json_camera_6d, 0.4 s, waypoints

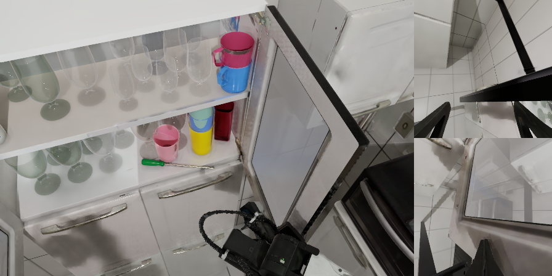R 179 219 723, 35 -15 92, 68 -64 -36, 0. L -398 397 549, -82 18 54, -12 -98 16, 87. Camera 866, 0 -61 -79
{"right": {"position": [0.179, 0.219, 0.723], "rotation": [-0.641, -0.757, 0.127, 0.681, -0.637, -0.362], "gripper": 0.000}, "left": {"position": [-0.398, 0.397, 0.549], "rotation": [-0.557, -0.069, -0.828, -0.116, -0.980, 0.160], "gripper": 0.087}}

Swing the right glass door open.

{"right": {"position": [0.233, 0.194, 0.732], "rotation": [-0.526, -0.845, 0.100, 0.715, -0.503, -0.485], "gripper": 0.000}, "left": {"position": [-0.399, 0.398, 0.548], "rotation": [-0.551, -0.065, -0.832, -0.126, -0.979, 0.160], "gripper": 0.087}}
